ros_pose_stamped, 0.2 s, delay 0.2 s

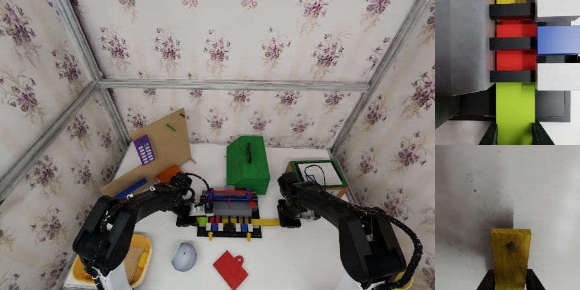R 320 -227 30, 3 3 -100, -100 -2 -3, 25. L 311 123 27, 2 -44 -90, -100 -2 -1, 31. Camera -55 17 851, 69 4 -72, 5 -100 -1
right_pose: {position: {x: 0.3198, y: -0.2268, z: 0.0296}, orientation: {x: -0.713, y: 0.700, z: -0.003, w: 0.021}}
right_gripper: {position: 0.0255}
left_pose: {position: {x: 0.3109, y: 0.1234, z: 0.0270}, orientation: {x: 0.697, y: -0.681, z: 0.163, w: 0.155}}
left_gripper: {position: 0.0306}

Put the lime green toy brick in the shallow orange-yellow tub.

right_pose: {position: {x: 0.3199, y: -0.2268, z: 0.0297}, orientation: {x: -0.713, y: 0.700, z: -0.003, w: 0.021}}
right_gripper: {position: 0.0000}
left_pose: {position: {x: 0.2854, y: 0.1930, z: 0.0898}, orientation: {x: 0.729, y: -0.649, z: 0.153, w: 0.153}}
left_gripper: {position: 0.0000}
